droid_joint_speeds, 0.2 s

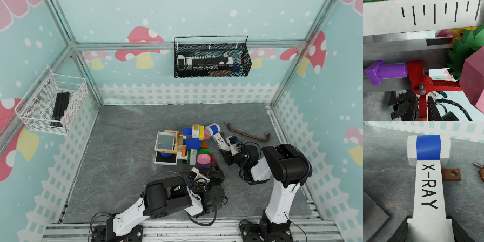R joints 7 112 25 62 -20 -8, 392 -193 32, 80 45 -39, 49 -87 -2, 48. L joints -77 131 61 72 -70 -83, 266 -109 110, 99 -11 0, -1 -10 99, 17. Camera -121 48 892, 63 -1 -77, -1 -100 0

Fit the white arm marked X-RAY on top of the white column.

[-0.01, -0.25, 0.01, -0.29, -0.01, 0.00, 0.97, 0.00, 0.00, 0.00, 0.00, 0.00, 0.00, 0.82]
